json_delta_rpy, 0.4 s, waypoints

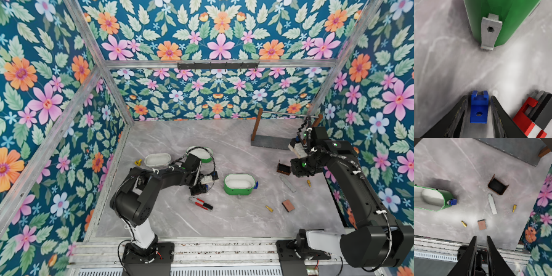R 253 -295 205, 25 5 -97, 18 -98 0, 17. L 272 81 18, 9 -49 -87, -98 -18 0, 38. Camera -114 71 888, 63 0 -78, -2 -100 -1

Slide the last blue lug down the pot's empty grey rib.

{"left": {"position": {"x": -0.5, "y": -0.2, "z": -1.6}, "rotation": {"roll": 0.1, "pitch": 0.2, "yaw": -0.1}, "grip": 0.36}}
